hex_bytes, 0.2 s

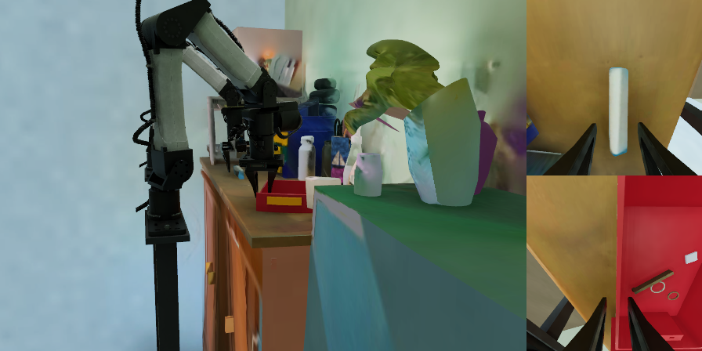R 2 219 1001, 4 100 8, 99 -3 -11, 27. L -83 224 1402, 5 100 -8, -97 4 -23, 54. Camera 249, 0 17 98, 100 -1 0

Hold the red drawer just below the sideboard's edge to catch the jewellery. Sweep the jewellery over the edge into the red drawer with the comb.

80A7FD70F800800800B487F68097127ED7E081C6AA
